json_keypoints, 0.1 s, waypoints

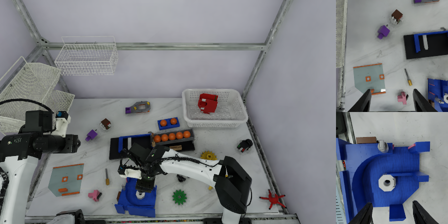R 149 51 104, -8 31 -95, 98 -13 -12, 56. L 251 323 267, 51 0 -86, 0 -100 0, 58. Camera -120 -41 891, 65 -2 -76, -2 -100 1
{"right": {"points": [158.4, 14.4, 217.7, 111.7, 56.5, 108.6, 186.5, 46.3, 99.2]}, "left": {"points": [190.0, 323.7, 370.7, 251.1, 284.6, 267.5, 251.0, 362.2, 267.3]}}

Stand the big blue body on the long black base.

{"right": {"points": [152.7, 18.5, 197.7, 102.8, 56.5, 88.6, 177.3, 46.7, 77.5]}, "left": {"points": [189.7, 324.0, 369.9, 251.3, 285.1, 267.1, 251.3, 361.8, 266.7]}}
